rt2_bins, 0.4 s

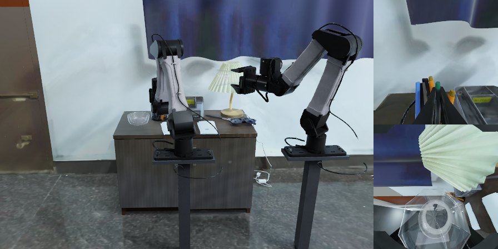R 304 9 395, 82 57 -2, -2 -1 -100, 60. L 458 309 307, 100 -7 4, -7 -100 0, 9. Camera -1026 257 691, 94 -4 -35, -4 -100 -1

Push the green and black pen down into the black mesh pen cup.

0 128 128 128 128 128 128 121 128 128 128 127 127 129 189
